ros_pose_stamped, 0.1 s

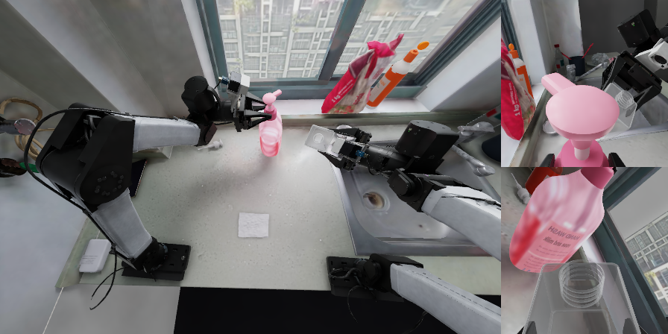R 333 -188 143, 59 76 -29, 69 -28 66, 62. L 393 -10 196, 0 -100 5, -99 -1 -12, 37. Camera 52 5 519, 44 6 -89, 7 -100 -3
right_pose: {position: {x: 0.3335, y: -0.1881, z: 0.1427}, orientation: {x: -0.538, y: -0.597, z: -0.593, w: 0.044}}
right_gripper: {position: 0.0618}
left_pose: {position: {x: 0.3928, y: -0.0104, z: 0.1958}, orientation: {x: 0.458, y: -0.514, z: 0.543, w: 0.481}}
left_gripper: {position: 0.0369}

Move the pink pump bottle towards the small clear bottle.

right_pose: {position: {x: 0.3334, y: -0.1880, z: 0.1426}, orientation: {x: -0.539, y: -0.597, z: -0.593, w: 0.044}}
right_gripper: {position: 0.0515}
left_pose: {position: {x: 0.3979, y: -0.0088, z: 0.1620}, orientation: {x: 0.495, y: -0.497, z: 0.516, w: 0.491}}
left_gripper: {position: 0.0248}
